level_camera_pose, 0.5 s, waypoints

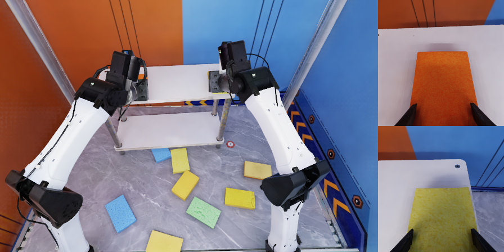R 111 428 573, -8 57 81, 100 1 9, 63. L -182 438 542, -6 57 82, 100 2 6, 56. Camera 810, 0 76 65, 100 0 0
R528607393492557581600501509063 L455609386494557582600502506056

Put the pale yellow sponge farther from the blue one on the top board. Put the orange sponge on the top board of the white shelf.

R526610400491554584600502509023 L454611390495555583600500506014
